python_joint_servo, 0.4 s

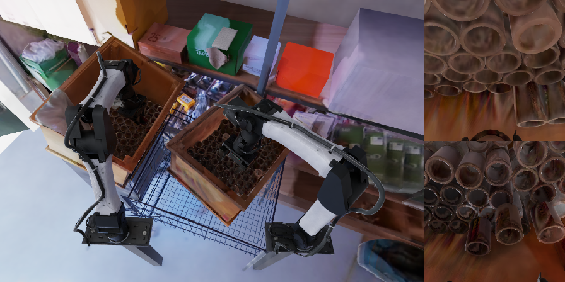R joints 42 94 85 -76 -20 80, 191 -54 1002, -18 32 -93, -60 -78 -16, 56. L joints 0 119 109 -80 5 -71, 402 294 952, 0 -7 -100, 95 -33 3, 29. Camera -179 0 1715, 54 1 -84, 4 -100 1
right.servo_j([0.741, 1.646, 1.483, -1.321, -0.355, 1.390])
right.gripper.move(0.056)
left.servo_j([-0.003, 2.083, 1.904, -1.392, 0.083, -1.239])
left.gripper.move(0.029)

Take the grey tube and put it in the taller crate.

right.servo_j([0.743, 1.648, 1.445, -1.330, -0.366, 1.414])
right.gripper.move(0.055)
left.servo_j([-0.007, 2.088, 1.869, -1.382, 0.019, -1.263])
left.gripper.move(0.000)
